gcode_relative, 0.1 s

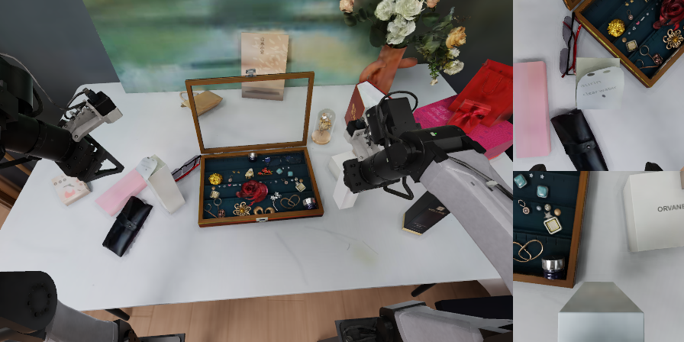R 306 -242 189, 40 5 -91, 16 -99 1, 32. L 335 287 284, 33 -36 -87, -71 -70 1, 63. Camera -13 0 696, 58 -3 -82, -7 -100 -2

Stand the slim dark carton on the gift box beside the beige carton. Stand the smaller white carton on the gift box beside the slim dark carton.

T1 G91 G1 X4.5 Y-12.9 Z0.8 A0.2 B0.0 C0.1 S13.5
T2 G91 G1 X0.0 Y0.0 Z0.0 A0.0 B0.0 C0.0 S63.9
